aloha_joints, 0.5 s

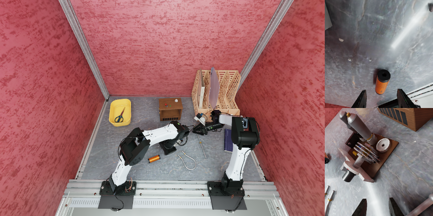R joints -2 120 71 -41 -56 -54, 364 -178 41, 3 83 -56, 80 -36 -49, 30. L joints -55 118 92 -80 -6 4, 199 48 70, -8 29 -95, -87 -49 -7, 44. Camera -119 63 891, 63 -1 -77, 0 -100 1
[-0.960, 2.067, 1.610, -1.397, -0.100, 0.071, 0.47, -0.029, 2.102, 1.246, -0.716, -0.974, -0.936, 0.33]

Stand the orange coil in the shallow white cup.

[-0.960, 2.112, 1.622, -1.491, -0.087, 0.208, 0.48, -0.029, 2.102, 1.246, -0.716, -0.974, -0.936, 0.33]
